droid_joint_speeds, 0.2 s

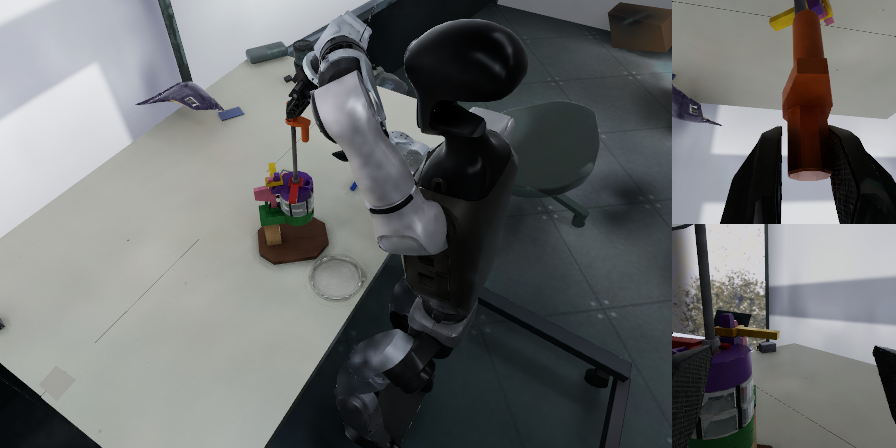R joints -7 -27 3 7 43 -21 53, 291 -108 208, 59 74 33, 78 -62 -1, 75. L joints -160 35 -118 8 -28 -16 -74, 290 7 358, 52 13 -84, -21 98 1, 19. Camera -109 506 825, 34 -54 -77, -84 -53 0

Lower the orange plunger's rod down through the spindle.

[0.00, 0.00, 0.00, 0.00, 0.00, 0.00, 0.00, 0.10, 0.01, 0.00, -0.03, -0.13, 0.03, 0.11, 0.09, 0.94]
